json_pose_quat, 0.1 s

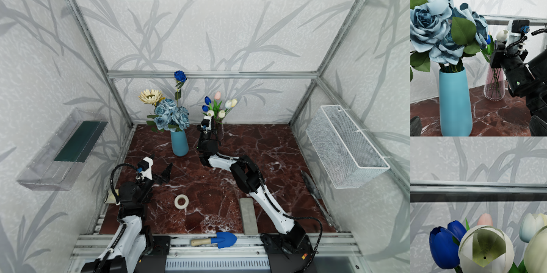R 550 18 268, 86 -25 44, -26 -97 -4, 18. L 290 243 240, 88 -46 10, -46 -89 0, 95. Camera -104 56 882, 64 -1 -77, -1 -100 0
{"right": {"position": [0.550, 0.018, 0.268], "rotation": [0.099, 0.522, -0.086, 0.843], "gripper": 0.018}, "left": {"position": [0.290, 0.243, 0.240], "rotation": [0.176, 0.650, -0.158, 0.722], "gripper": 0.095}}

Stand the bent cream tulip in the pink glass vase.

{"right": {"position": [0.560, 0.011, 0.247], "rotation": [0.122, 0.531, -0.082, 0.834]}, "left": {"position": [0.289, 0.242, 0.242], "rotation": [0.176, 0.649, -0.159, 0.723]}}
